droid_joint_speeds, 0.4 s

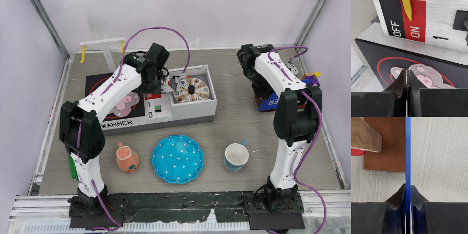R joints 10 112 97 -79 41 93, 369 -326 130, 7 -65 -75, -99 -15 3, 3. L joints -32 108 100 -62 -13 60, 391 145 170, 41 2 -91, -91 -1 -41, 0. Camera -193 7 938, 51 2 -86, -1 -100 -3

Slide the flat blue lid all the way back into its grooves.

[0.00, 0.00, 0.00, 0.00, 0.00, 0.00, 1.00, 0.00, 0.00, 0.00, 0.00, 0.00, 0.00, 1.00]
